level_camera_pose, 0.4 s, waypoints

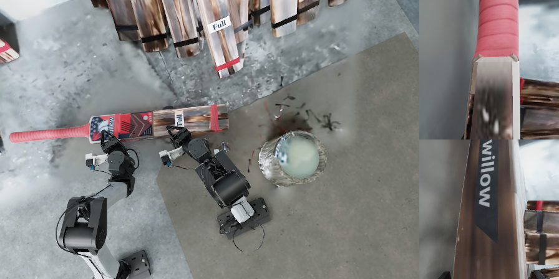R -157 904 190, -76 28 59, -4 -92 39, 61. L -414 899 182, -58 20 79, -3 -97 23, 30. Camera 947, 0 98 18, 100 0 0
R461726298424528559496408539061 L397725296442520579497403523030

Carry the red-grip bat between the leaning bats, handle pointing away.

R461726298424528559496408538051 L397725296442520579497403523022
